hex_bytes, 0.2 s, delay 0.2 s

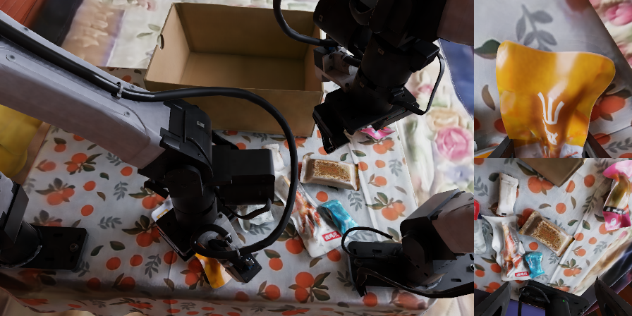R 177 420 343, 3 99 12, 89 -8 45, 84. L -54 544 227, 0 100 -1, -72 -1 -70, 56. Camera 557, 0 81 58, 100 0 0

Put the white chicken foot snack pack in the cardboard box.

7ED75C87B8177C979B1A57F88106B37F07F57CD6B6
